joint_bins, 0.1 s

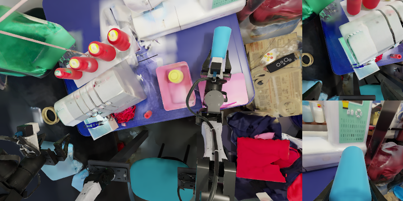R joints -3 121 54 59 6 -6, 545 -275 117, 98 -16 -13, -14 -98 12, 50. L joints 12 76 98 -85 6 10, 271 271 309, 46 1 -89, 1 -100 0, 92. Camera 449 -199 839, -10 24 -97, -3 -97 -24

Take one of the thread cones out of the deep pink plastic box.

128 128 128 128 128 128 120 128 128 128 128 128 128 255
